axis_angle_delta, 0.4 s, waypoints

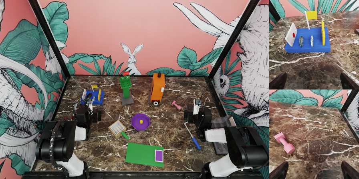R 376 -321 79, 88 -12 -47, -6 -99 13, 94. L 380 324 68, 88 5 -47, 1 -100 -9, 94. Camera -129 65 887, 64 -1 -77, 0 -100 2

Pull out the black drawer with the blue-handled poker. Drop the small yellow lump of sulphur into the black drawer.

right position: -3.2 0.1 0.1; rotation: 0.06 0.90 0.44 6.9; gripper: 8.7
left position: -1.1 -4.1 0.1; rotation: -0.19 0.98 0.11 5.8; gripper: 8.8
